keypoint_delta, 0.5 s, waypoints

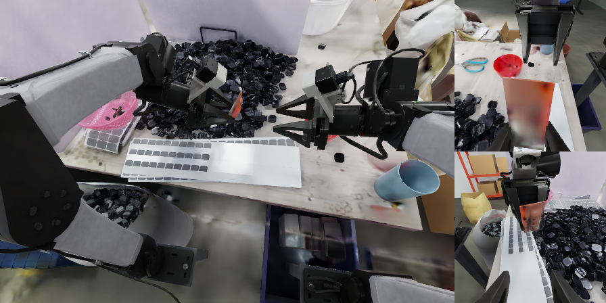R 84 354 245, -94 22 24, 26 4 97, 46. L -24 362 276, 91 40 -10, -11 0 -99, 34. Camera 553, -7 90 44, 100 8 0

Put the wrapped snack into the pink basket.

R521478527555612514619655475 L375470525456575527414603509
